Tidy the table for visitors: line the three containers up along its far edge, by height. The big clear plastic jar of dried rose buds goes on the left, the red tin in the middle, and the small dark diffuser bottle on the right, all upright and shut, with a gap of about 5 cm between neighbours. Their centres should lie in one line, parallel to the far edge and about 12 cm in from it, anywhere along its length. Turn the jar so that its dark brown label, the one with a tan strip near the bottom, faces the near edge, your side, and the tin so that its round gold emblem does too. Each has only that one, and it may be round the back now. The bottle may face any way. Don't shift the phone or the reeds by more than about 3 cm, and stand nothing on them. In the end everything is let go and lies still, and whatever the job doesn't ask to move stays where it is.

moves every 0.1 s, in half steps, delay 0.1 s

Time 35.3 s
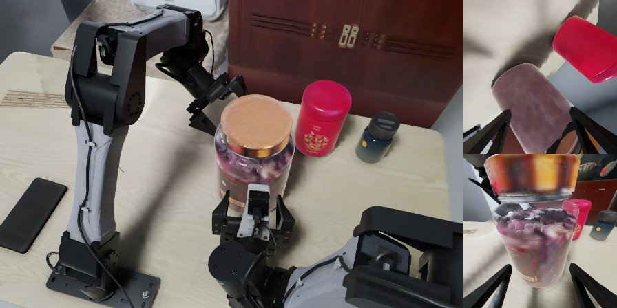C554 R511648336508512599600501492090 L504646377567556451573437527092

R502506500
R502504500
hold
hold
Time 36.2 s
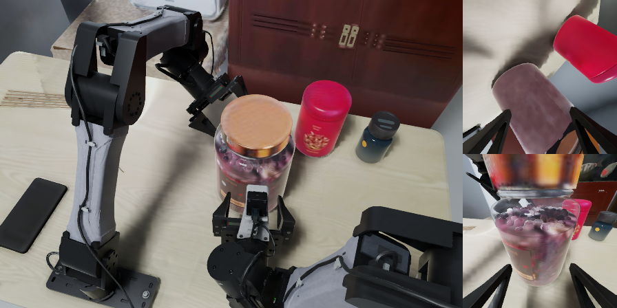C554 R511649336509513599600498492090 L504647377566556451573438528092

R471496540500492506500 L512490471
R487500541500494506500 L518480471508500493500
R498500526500492506500 L515472487504500496500
R497502514500490506500 L511474491494500498500
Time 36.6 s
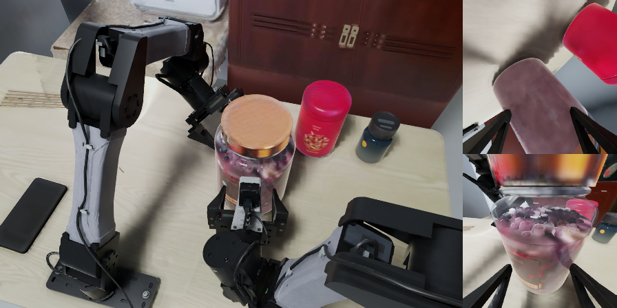C554 R510650341509514599600496491090 L504650372565556449574440530092

R482494527503478510500 L509472491484496499500
R471486542503470514500 L510470493478494500500
R459472571507460516500 L505472518478486500500
R445458590513450517500 L503476534478482498500
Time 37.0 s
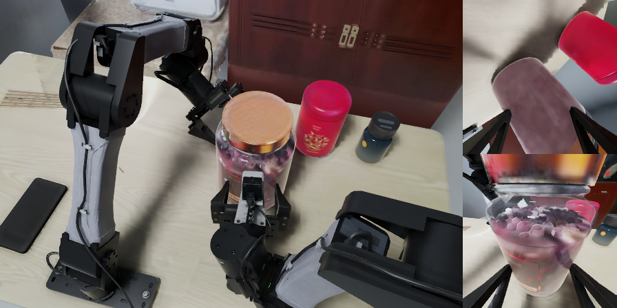C554 R511650344508514599600495492091 L504648375567556451573440532092

R445458598513446515500 L501478546480480496500
R445456600515444513500 L502480552482480495500
R449462596513444509500 L506480552484480495500
R453468592510444505500 L508482552484480495500
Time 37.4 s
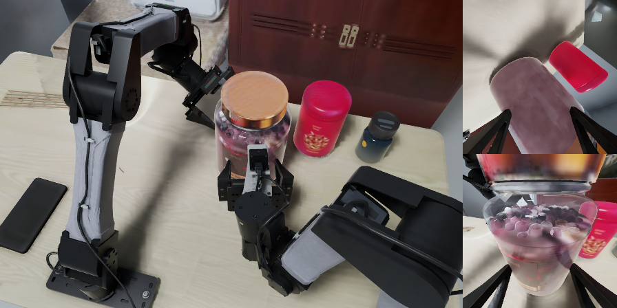C554 R512650360495515599600496506091 L501648389574555461567439542092

R453476590508444503500 L508482552486480495500
R456484588506446502500 L510484553487482493500
R458482587506448502500 L510486555489482493500
R464484587506450502500 L512488555489484493500
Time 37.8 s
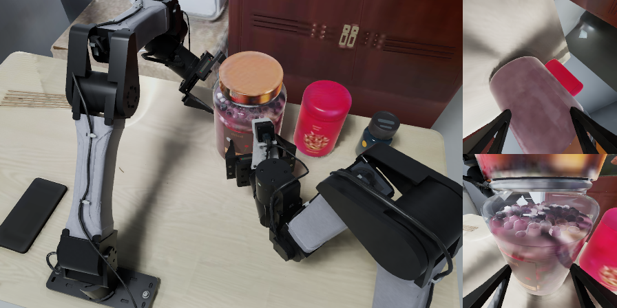C554 R512651373483516597598497518091 L498648401578555470562439550092

R469482572508458503500 L515490541490488495500
R474478560508466503500 L520490527492492495500
R486474521510478505500 L513494507494498496500
R498468494510490505500 L504496502498502498500
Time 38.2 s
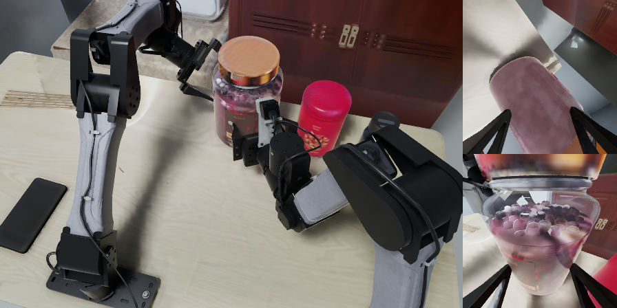C554 R513651385473516595596497528091 L496648411580555478557439555092

R503470482512494505500 L492498505500504500500
R508470475512496505500 L481500513502502502500
R513466465513498507500 L474492532508498501500
R515454461517500509500 L474484548514494499500
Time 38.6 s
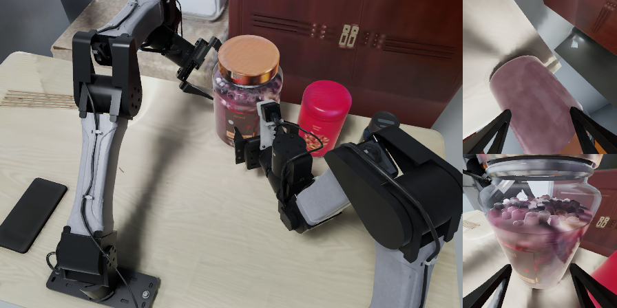C554 R514654383473520594596496528091 L496647411580555476558440555092

R520446440515498509500 L450466554516480499500
R526446422513498507500 L430454549514466499500
R525436408513496507500 L415438538508456501500
R519430406515494509500 L411402541516452501500
